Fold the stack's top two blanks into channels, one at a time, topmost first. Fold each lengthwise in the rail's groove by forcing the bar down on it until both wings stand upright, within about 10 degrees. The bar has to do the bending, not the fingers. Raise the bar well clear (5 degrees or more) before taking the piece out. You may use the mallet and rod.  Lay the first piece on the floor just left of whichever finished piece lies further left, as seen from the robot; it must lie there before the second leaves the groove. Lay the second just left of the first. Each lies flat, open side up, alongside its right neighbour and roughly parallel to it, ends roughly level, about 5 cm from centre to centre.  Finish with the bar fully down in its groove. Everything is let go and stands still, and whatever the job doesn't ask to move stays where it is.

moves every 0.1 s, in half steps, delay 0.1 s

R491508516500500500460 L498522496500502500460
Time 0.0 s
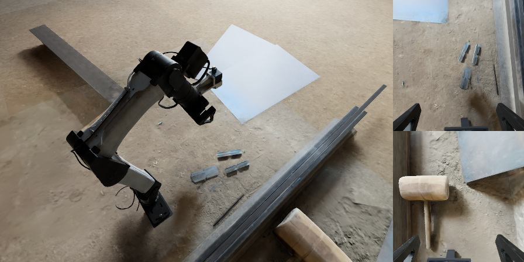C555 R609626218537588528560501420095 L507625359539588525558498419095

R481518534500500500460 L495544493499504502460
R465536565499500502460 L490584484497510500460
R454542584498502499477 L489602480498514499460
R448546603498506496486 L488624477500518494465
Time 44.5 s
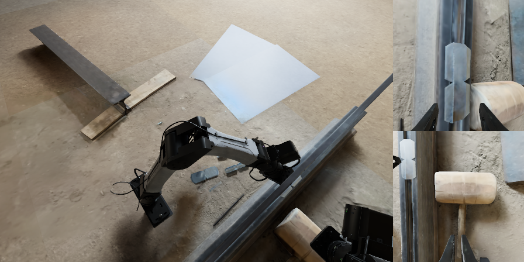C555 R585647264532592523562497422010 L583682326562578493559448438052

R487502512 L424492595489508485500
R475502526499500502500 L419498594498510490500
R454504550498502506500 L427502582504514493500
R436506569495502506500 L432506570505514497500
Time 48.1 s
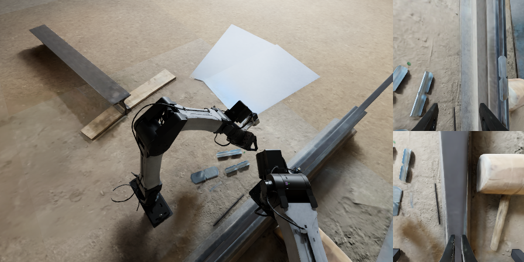C555 R556661294523596514562496421010 L560681356566574492553445435052

R508542515496500507500
R510558516495498509500
R510580519491498513500
R511600520488498516500
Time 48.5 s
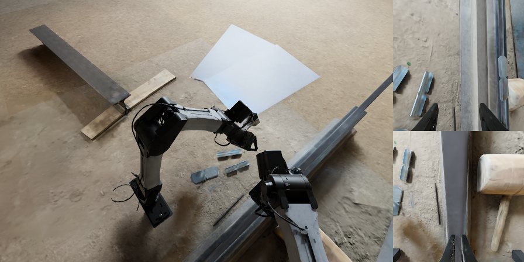C555 R556662295522596514562497422010 L560681356566574492553445435052

R513618522484500518500
R513634522482500518500
R513644522480500520500
R511654520479498521500
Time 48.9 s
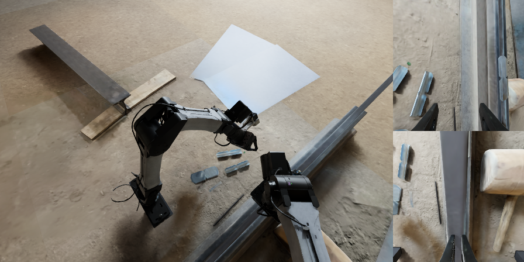C555 R558668295517598512562499421010 L560681356566574492553445435052

R508658518479498521500
R507658516479498521500
R504644511482498518500
R501630508484498515500
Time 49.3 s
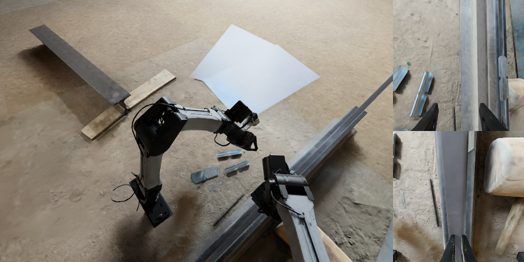C555 R559681296510599505562498421010 L560681356566574492553445435052

R498608506490498512500
R496586505491498511500
R496570505492498509500
R495560503492498509500
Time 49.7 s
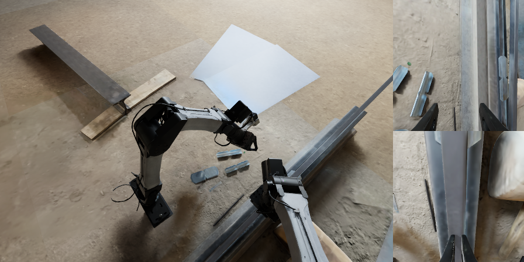C555 R559688296509600503562497421010 L560681357566574492553445435052

R496556502492498509500
R495556503492498509500
R495556503492498509500
R496556502492498509500
R495556503492498509500
R495556503492498509500
R496538505493498508500
R496520505495498506500
R495498506496498505500
R495478509
R498474509497498503500
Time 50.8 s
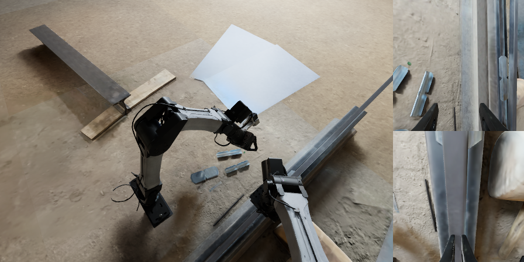C555 R560685297509599504562498421010 L560681357566575492554445435052

R500482503
R498500496493500502500
R498508493493500502500
R498512499
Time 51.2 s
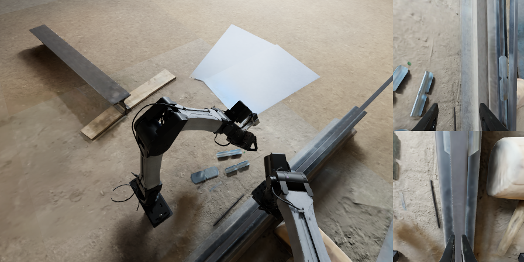C555 R560681297509599505562498421010 L560681357566575492554445435052

R499512502
R500512503
R500512503
R499512504
R499512504
R499512504
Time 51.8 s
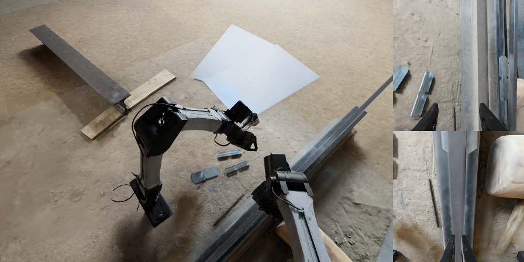C555 R560680297509599504562498421010 L560681357566575492554445435052

R499512502
R500510500
hold
hold
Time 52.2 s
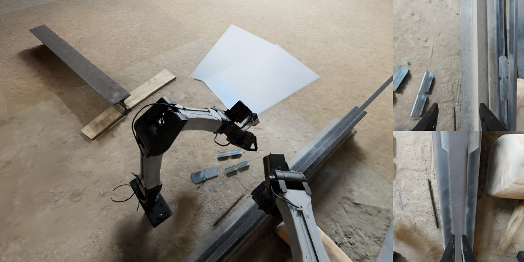C555 R560682298509600503562497421010 L560681357566575492554445435052

hold
R515498513503500497540
R529500525507500492540
R559502548513498485540
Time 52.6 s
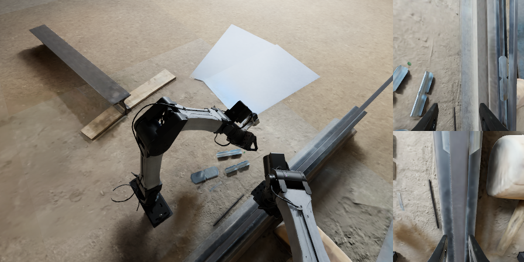C555 R560682299509599505562498422049 L560681357566575492553445435052

R584504562517498477531
R614504579522498469522
R629502589526500464507
R616504583524498463500
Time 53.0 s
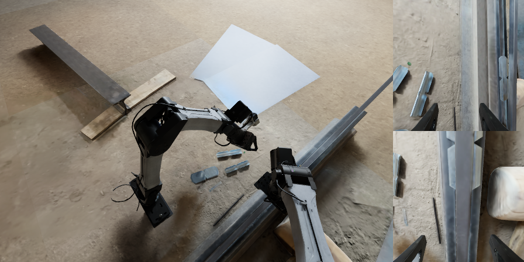C555 R573683309519597513562498421079 L560681357566575492553445435052

R599504575524498463500
R574518555518496473500
R557528544513498482500
R538532530508498488500
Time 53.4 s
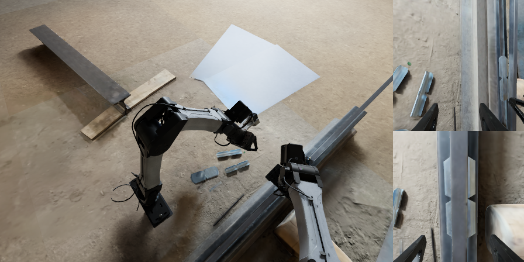C555 R584686318530593521562498422079 L560681357566575492553445435052

R526534519505500491500
R521522513505500491500
R519514508505500494500
R516510506504502493500
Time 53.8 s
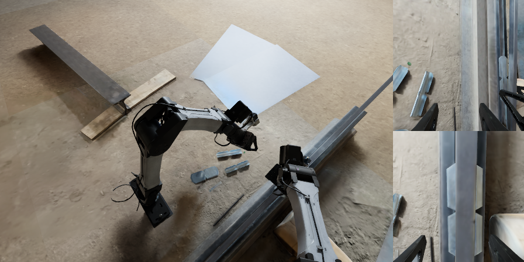C555 R585691320531593522563497423079 L560681357566575492553445435052

R516502506504502495500
R516502503502502494500
R514502502
R514502502
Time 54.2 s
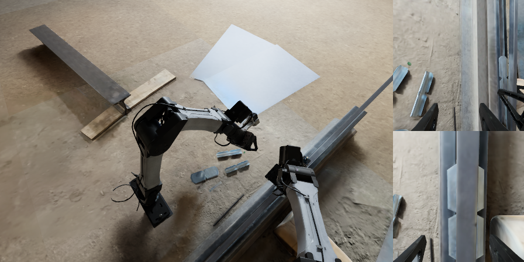C555 R585691320532592523563497422079 L560681357566575492553445435052

R513504500
R510504498
R506502500
hold
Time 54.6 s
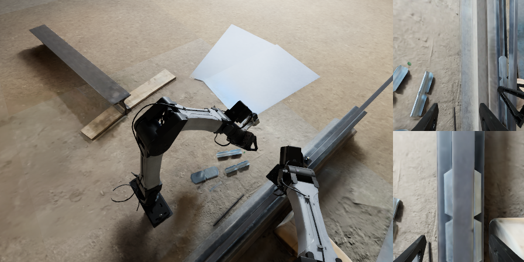C555 R587691320533592523562496422079 L560681357566575492553445435052

R499496502
hold
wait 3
R504502495502498501477
R510506488502496501477
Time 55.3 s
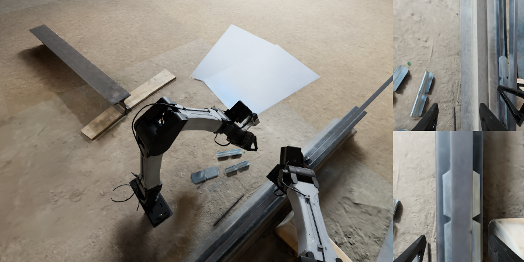C555 R587692320534591523563496422070 L560681357566575492553445435052

R510506488502496501487
R509496492
R509498492
R509502492
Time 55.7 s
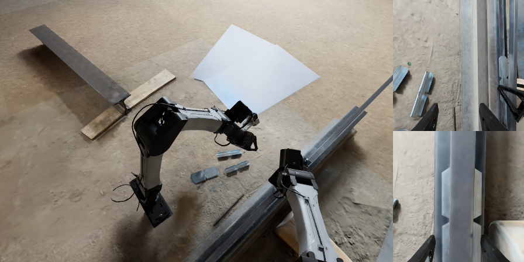C555 R587693320534591524564496423057 L560681357566575492553445435052

R509502492
R508504491
R509504492
R509504492
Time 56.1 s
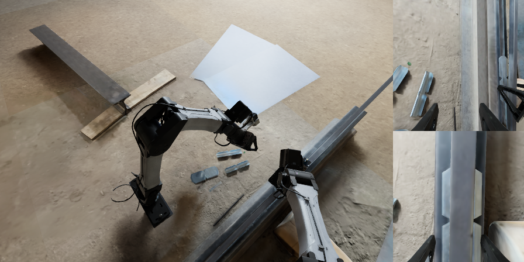C555 R587693320534591524564496424057 L560681357566575492553445435052

R508504491
R508504491
R507504492
R507504492
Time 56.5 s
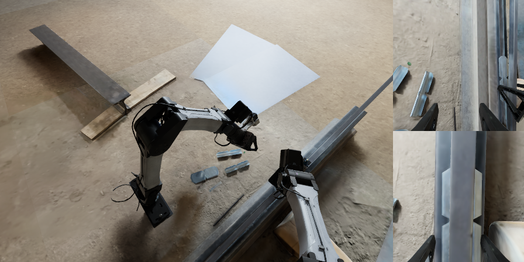C555 R588693320534591525565497424057 L560681357566575492553445435052

R507504492
R507504492
R507504492499502502486
R507504492499502502486
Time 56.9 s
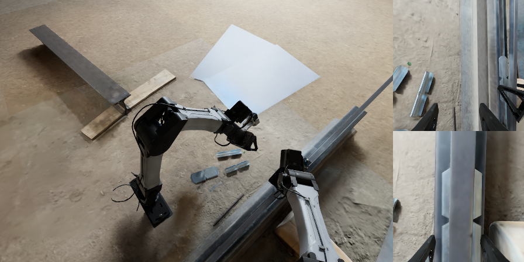C555 R588693320533591525565498424052 L560681357566575492553445435052

R508504491497504500491
R503504490496502502495
R502504491496502502495
R499504492496502502495
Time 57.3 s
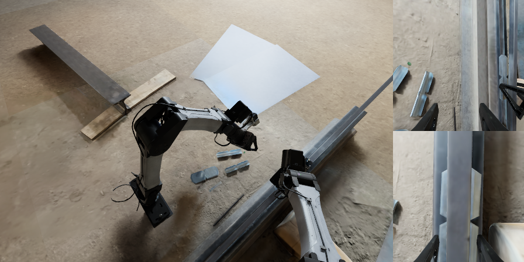C555 R589693320533591526564498423048 L560681357566575492553445435052

R499504492496502502505
R499504492
R498504493
R500504494
R500504494
R498504496
R498504496
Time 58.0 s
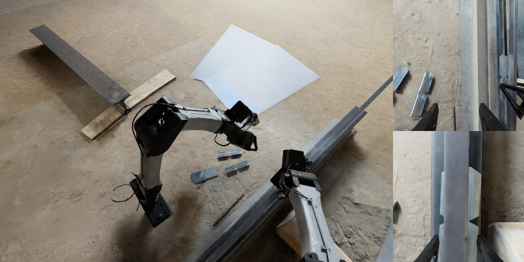C555 R589693319533591525564498423048 L560681357566575492553445435052

R498504499
hold
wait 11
R499496502
R499488502
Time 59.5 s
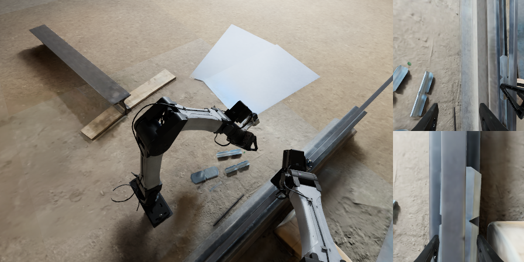C555 R589693319533591524563497423048 L560681357566575492553445435052

R499482502
R499478502
R495480506
R493482515504502498500
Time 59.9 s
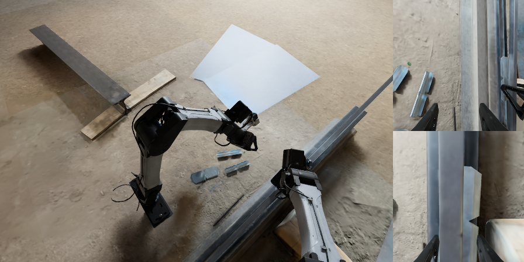C555 R589693317533592521563495423048 L560681357566575492553445435052

R494482519507502498500
R496484517507502498500
R500482516508502497500
R500482516508502497500
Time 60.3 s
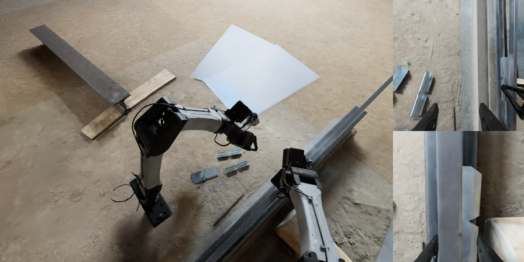C555 R589693318532593520563495422048 L560681357566575492553445435052

R500482516508502497500
R500482516508500497500
R500484513508500497500
R498484514508500497500
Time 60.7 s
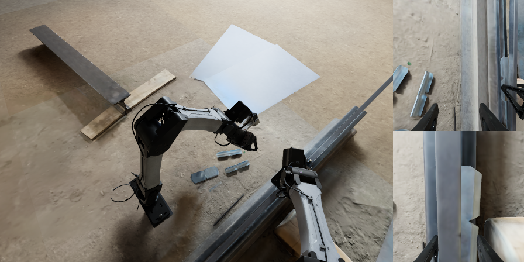C555 R589693318533592520562495422048 L560681357566575492553445435052

R498484514507500498500
R498484511507498498500
R499486510507498498500
R501488508
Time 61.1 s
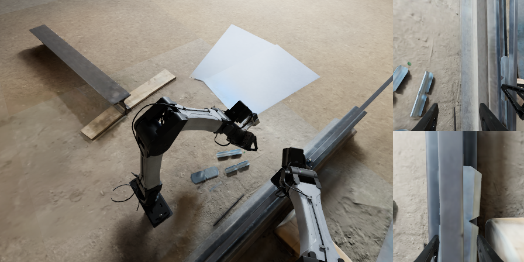C555 R589692319533592521562496421048 L560681357566575492553445435052

R500490503
R498490499
R498490496
R498488499
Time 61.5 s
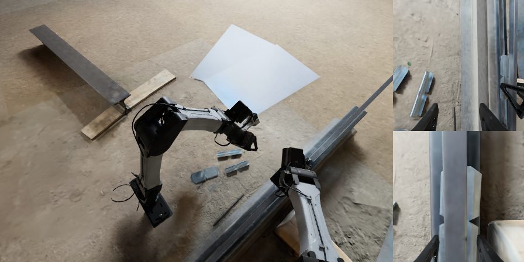C555 R589693319534592522562496421048 L560681357566575492553445435052

R500486500
R500486500
R500488500
R500492500
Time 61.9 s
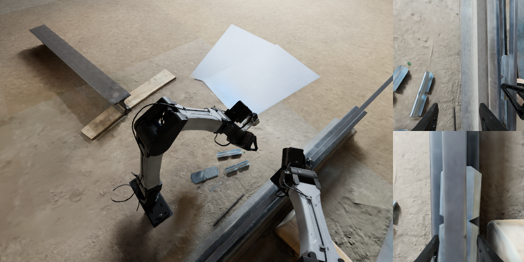C555 R589691319534591523562497421048 L560681357566575492553445435052

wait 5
R500504500
R499506502499498502500
R499508502499496502500
R497512503499494502500
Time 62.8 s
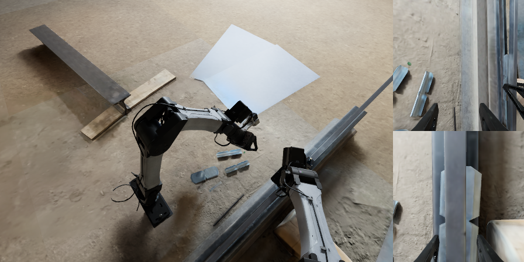C555 R589691320534591523563497422048 L560681357566575492553445435052

R497514503499494502500
R497516503499494502500
R497516503500494503500
R496516505500494503500
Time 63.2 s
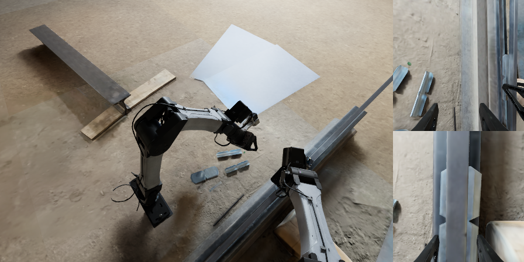C555 R589692319534591523565496424048 L560681357566575492553445435052

R496512505
R498508506
R496506505
R496506505
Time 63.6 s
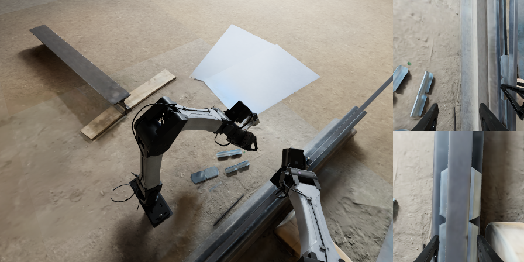C555 R589692320534591524566495425048 L560681357566575492553445435052

R496506505
R496506505
R496504505
R497504503
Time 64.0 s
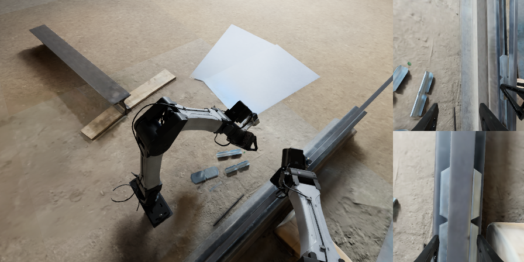C555 R588693320533591524566496425048 L560681357566575492554445435052

R500504500
R500504500
R501504498
R501504498
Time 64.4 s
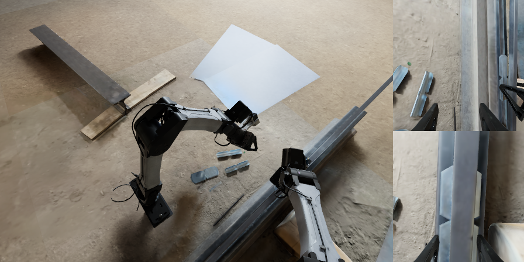C555 R588693320532591525566497425048 L560681357566575492554445435052

R503504497
R501504498
hold
hold
hold
R503500500
R503500497
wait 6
R501496498
R501494498
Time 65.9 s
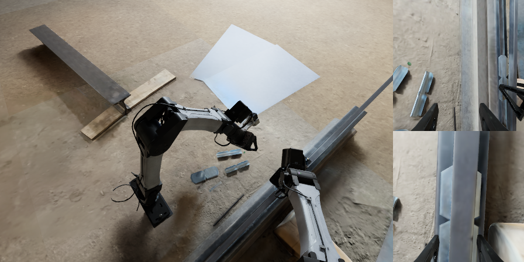C555 R588693320532591525566497425048 L560681357566575492554445435052

R501492498
R501490498
R501490498
R500488497
R500488497
R500488497
R500488497
R500488497
R500488497
R498490499
R500490500
R502490504
R502490504
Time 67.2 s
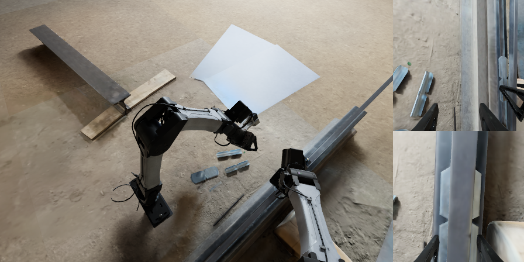C555 R588693319532592523567496425048 L560681357566575492554445435052

R502490507
R502494507
R500494506
R500496506
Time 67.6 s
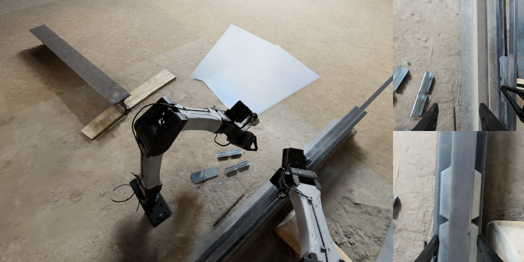C555 R588692319532592524567496425048 L560681357566575492554445435052

R502498504
R502498504
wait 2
R500502503
R500504503
R500506503
R500508500
R500510497
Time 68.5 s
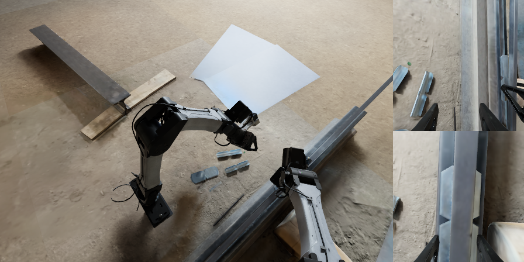C555 R588692320532591525567497425048 L560681357566575492554445435052

R500510497
R498510496
R500512494
R500512494
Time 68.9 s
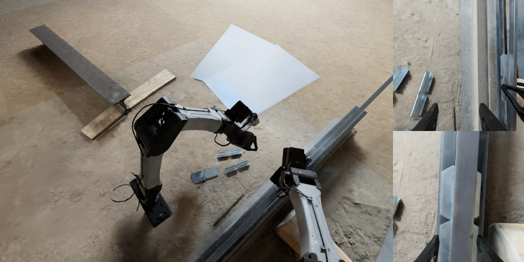C555 R588691321532591526567498425048 L560681357566575492554445435052

R500512494
R498512493
R498510493
R498508496
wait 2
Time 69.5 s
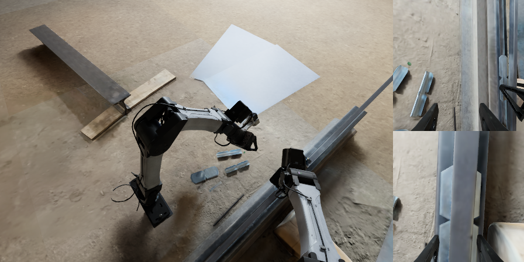C555 R588693320532591525567497425048 L560681357566575492554445435052

hold
R500500500500500500514
R500500500500500500514
R500500500500500500510
hold
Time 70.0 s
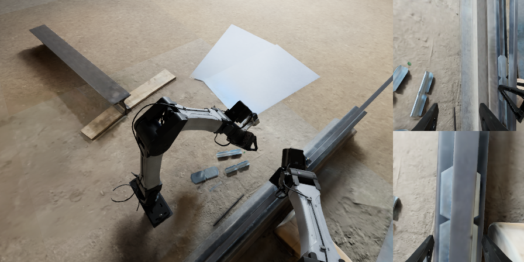C555 R588693320532591525567497425061 L560681357566575492554445435052

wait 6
R500490500
R500478500
R498456499
R497436497
R471436475495502506500
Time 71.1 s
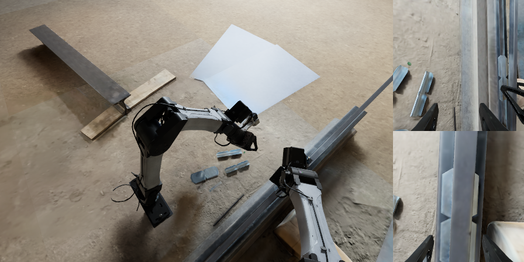C555 R588688321532591526567498425061 L560681357566575492554445436052

R447444452485504514500
R412462424478506523500
R384470414474506530500
R378482411474506533500
